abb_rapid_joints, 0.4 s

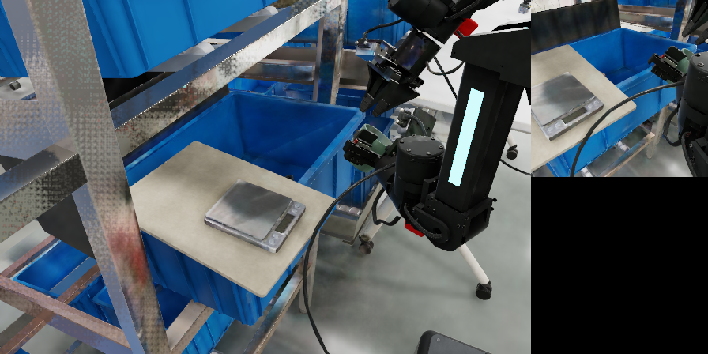R joints 23 98 66 -26 -11 52, 373 -50 230, 40 36 -84, 33 80 50, 44. L joints -26 126 30 87 28 33, 352 -14 181, 58 -80 -12, 74 46 49, 69. Camera 210 635 610, 38 -68 -62, -87 -49 0
T_ROB_R: MoveAbsJ [22.9,98.5,65.9,-26.4,-11.4,52.4], vmax, fine, tool0;
T_ROB_R: g_MoveTo 44.2;
T_ROB_L: MoveAbsJ [-25.8,125.7,30.0,87.2,28.1,33.4], vmax, fine, tool0;
T_ROB_L: g_MoveTo 68.9;

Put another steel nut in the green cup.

T_ROB_R: MoveAbsJ [21.4,107.9,72.8,-22.2,-5.0,41.9], vmax, fine, tool0;
T_ROB_R: g_MoveTo 44.7;
T_ROB_L: g_MoveTo 62.0;
